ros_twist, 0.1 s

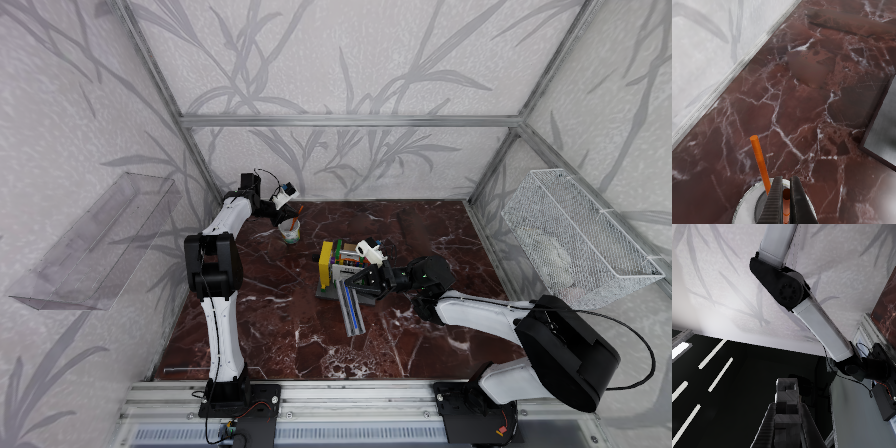R 197 26 284, -17 97 15, 8 17 -98, 16. L 546 206 139, 35 -72 -60, -90 -44 0, 5. Camera -51 61 800, 64 -1 -77, -1 -100 0

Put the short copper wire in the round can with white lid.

right_twist: {linear: {x: 0.000, y: 0.000, z: 0.000}, angular: {x: 0.00, y: 0.00, z: 0.00}}
right_gripper: {position: 0.000}
left_twist: {linear: {x: 0.000, y: -0.004, z: -0.001}, angular: {x: 0.00, y: 0.00, z: 0.00}}
left_gripper: {position: 0.000}
